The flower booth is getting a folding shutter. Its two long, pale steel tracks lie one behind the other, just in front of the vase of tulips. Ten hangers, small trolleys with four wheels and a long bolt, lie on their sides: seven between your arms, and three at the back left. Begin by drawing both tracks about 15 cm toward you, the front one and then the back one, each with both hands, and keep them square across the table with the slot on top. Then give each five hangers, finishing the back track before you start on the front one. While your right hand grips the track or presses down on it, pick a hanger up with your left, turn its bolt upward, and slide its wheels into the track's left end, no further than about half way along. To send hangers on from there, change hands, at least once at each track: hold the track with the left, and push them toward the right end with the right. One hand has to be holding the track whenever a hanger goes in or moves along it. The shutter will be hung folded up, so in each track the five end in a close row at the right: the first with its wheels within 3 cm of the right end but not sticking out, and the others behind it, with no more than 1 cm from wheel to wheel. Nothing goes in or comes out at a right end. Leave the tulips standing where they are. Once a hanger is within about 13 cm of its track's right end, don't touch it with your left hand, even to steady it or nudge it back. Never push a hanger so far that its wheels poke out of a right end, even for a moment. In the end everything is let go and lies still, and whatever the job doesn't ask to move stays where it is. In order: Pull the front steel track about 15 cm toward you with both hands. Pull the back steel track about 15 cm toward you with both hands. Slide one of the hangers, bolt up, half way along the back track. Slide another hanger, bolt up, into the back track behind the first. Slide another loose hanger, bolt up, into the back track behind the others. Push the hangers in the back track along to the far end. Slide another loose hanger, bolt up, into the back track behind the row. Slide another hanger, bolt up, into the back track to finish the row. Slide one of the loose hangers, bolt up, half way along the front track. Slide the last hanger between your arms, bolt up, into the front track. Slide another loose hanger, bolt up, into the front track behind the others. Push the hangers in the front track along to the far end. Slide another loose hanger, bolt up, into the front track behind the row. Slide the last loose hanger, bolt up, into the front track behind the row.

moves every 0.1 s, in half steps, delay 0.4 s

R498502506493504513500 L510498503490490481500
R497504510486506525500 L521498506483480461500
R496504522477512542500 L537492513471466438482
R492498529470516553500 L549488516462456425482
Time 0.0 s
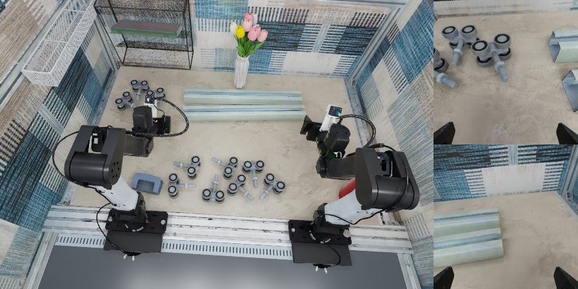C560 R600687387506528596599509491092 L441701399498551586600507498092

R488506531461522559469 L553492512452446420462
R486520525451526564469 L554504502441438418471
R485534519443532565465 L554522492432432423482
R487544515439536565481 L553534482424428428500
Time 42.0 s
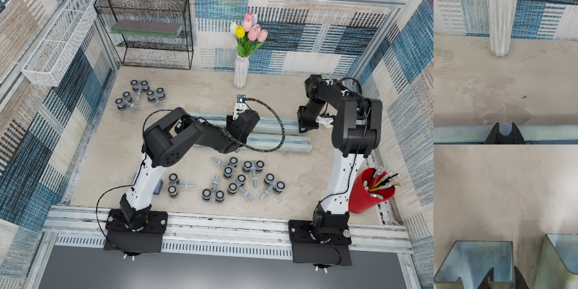C560 R590711390496600502494502400017 L526698404512538592599492491011

R500510500
R500510500
R500510500
R500510500
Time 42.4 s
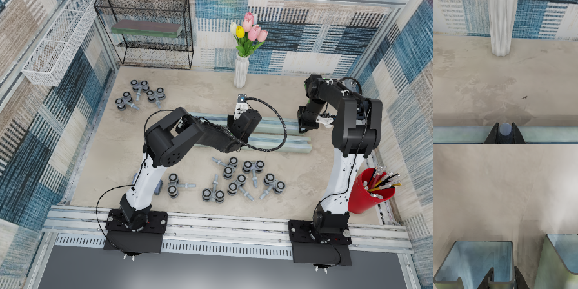C560 R590711390496600502494502400017 L526698404511539592599493492011

R500510500
R500510500
R500510500
R500510500 L500502500500500498514
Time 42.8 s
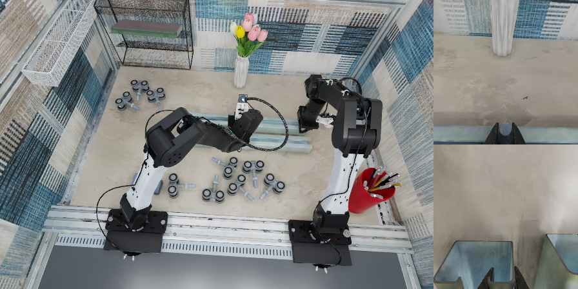C560 R590711390496600502494502400017 L527698404508539592600494493011

R500510500 L500502500500500498509
R500510500 L498492494500500498523
R500510500 L495490484498502502514
R500510500 L489478461492502499510
R500510500 L487460441487502491500
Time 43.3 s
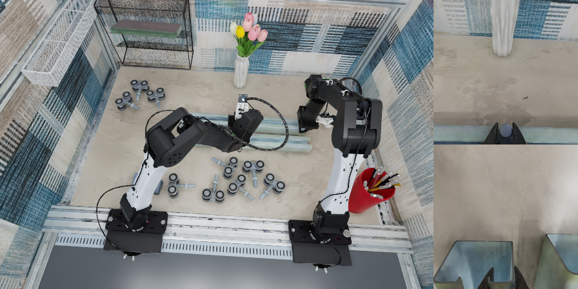C560 R590711390496600502494502400017 L527697404508538592600493494017

R500510500 L477462408466502471506
R500510500 L465478386446500452506
R500510500 L445518366419492438511
R500510500 L436556351397488434508
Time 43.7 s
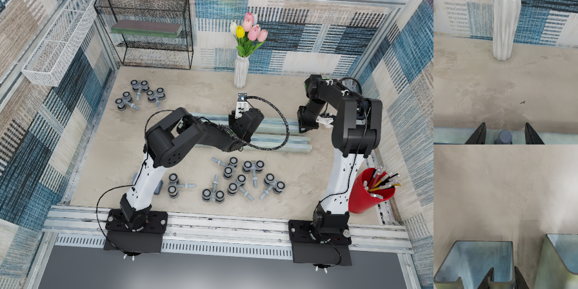C560 R590711390496600502494502400017 L527694404508537592599489496035

R500510500 L429580341383478439506
R500510500 L423588336375470446500
R500510500 L421586338374460456500
R500510500 L414580344375452466500
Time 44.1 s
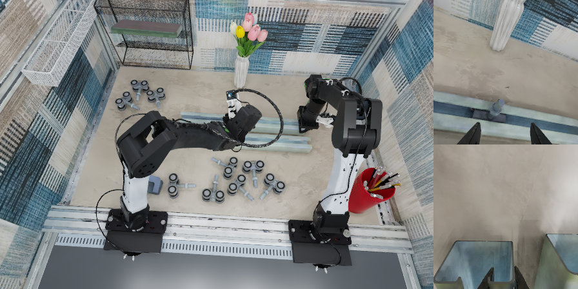C560 R590711390496600502494502400017 L524683391519549585591459503046

R500510500 L416574350382448475500
R500510500 L418566352386448481500
R500510500 L428562371405458491500
R500510500 L433560391424468498500
